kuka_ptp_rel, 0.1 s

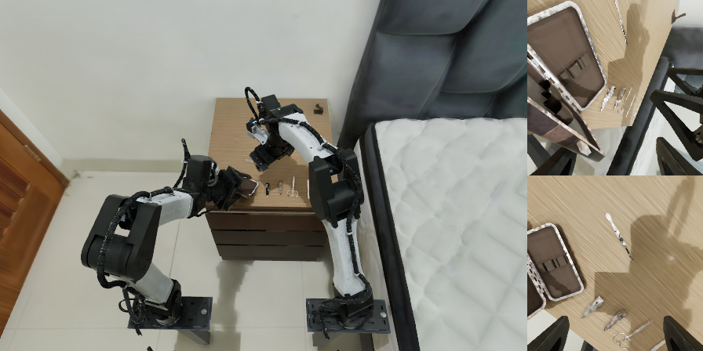R joints 24 127 111 -61 -5 -19, 438 -23 570, 17 17 -97, 68 -73 -1, 84. L joints -14 90 37 11 31 -68, 345 57 560, 49 -65 -58, 40 -42 82, 71. Camera -157 -20 1374, 56 1 -83, 2 -100 0

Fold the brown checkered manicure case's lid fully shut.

R: GRIP(84.4)
L: PTP_REL {A1 -0.06, A2 0.08, A3 -0.24, A4 0.60, A5 -0.05, A6 -0.11}
L: GRIP(71.7)
